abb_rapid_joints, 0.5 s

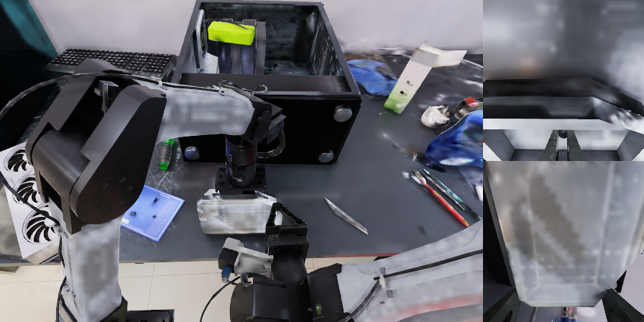R joints 88 72 13 -6 75 -25, 170 -69 85, 97 7 -24, 24 0 97, 80. L joints -42 113 80 -63 5 -41, 240 -2 39, -14 1 -99, -1 -100 -1, 10. Camera -67 10 564, 63 -3 -77, -3 -100 1
T_ROB_R: MoveAbsJ [87.6,72.0,13.4,-5.9,74.7,-25.2], vmax, fine, tool0;
T_ROB_R: g_MoveTo 79.8;
T_ROB_L: MoveAbsJ [-41.7,112.9,79.8,-63.4,4.7,-40.9], vmax, fine, tool0;
T_ROB_L: g_MoveTo 10.0;

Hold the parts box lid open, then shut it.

T_ROB_R: g_MoveTo 69.9;
T_ROB_L: MoveAbsJ [-41.2,111.6,81.9,-64.8,4.7,-40.9], vmax, fine, tool0;
T_ROB_L: g_MoveTo 24.7;
